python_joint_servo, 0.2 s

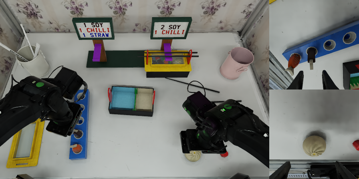R joints 28 74 46 -69 -3 29, 140 -215 73, -10 0 -99, -1 -100 0, 77. L joints -25 82 61 -69 1 -97, 207 203 109, 0 -1 -100, 95 -31 1, 32. Camera 8 -9 717, 49 0 -87, 0 -100 0
right.servo_j([0.492, 1.285, 0.807, -1.200, -0.048, 0.506])
right.gripper.move(0.077)
left.servo_j([-0.441, 1.425, 1.058, -1.198, 0.017, -1.698])
left.gripper.move(0.032)

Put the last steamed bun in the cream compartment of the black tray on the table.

right.servo_j([0.489, 1.291, 0.769, -1.146, -0.044, 0.493])
right.gripper.move(0.078)
left.servo_j([-0.441, 1.425, 1.058, -1.200, 0.017, -1.698])
left.gripper.move(0.033)
